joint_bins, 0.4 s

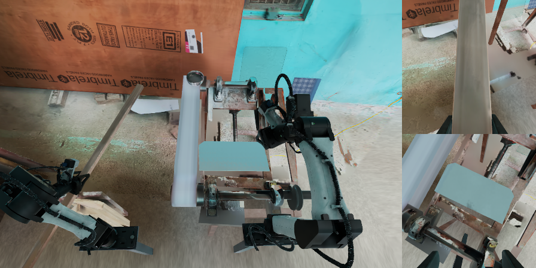R joints 0 76 86 -74 -14 -23, 291 -272 1127, 43 24 -87, 44 -90 -3, 59. L joints 58 106 40 -15 52 75, 260 473 861, 72 -34 -61, -39 -92 5, 34. Camera -104 -21 1804, 51 -3 -86, -3 -100 2

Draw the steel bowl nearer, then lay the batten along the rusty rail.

144 134 117 143 113 108 158 97 111 143 95 129 133 0
